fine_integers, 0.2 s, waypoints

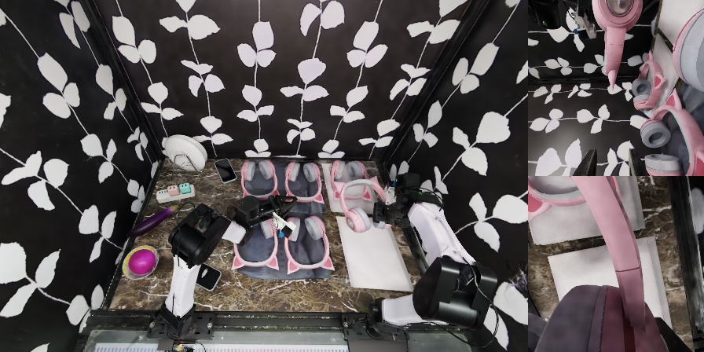R 317 -384 153, 34 -12 -93, -23 -97 4, 57. L 375 -60 164, 39 -92 2, 5 0 -100, 30. Camera -109 58 897, 64 -1 -77, 0 -100 2
31665,-38445,15317,29915,-3317,5421,5678,37508,-5954,16376,-3531,19690,-19844,2976

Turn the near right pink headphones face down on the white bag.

27511,-39224,14000,30380,-3599,3493,1842,36583,-4272,16795,-5604,19387,-19576,2956
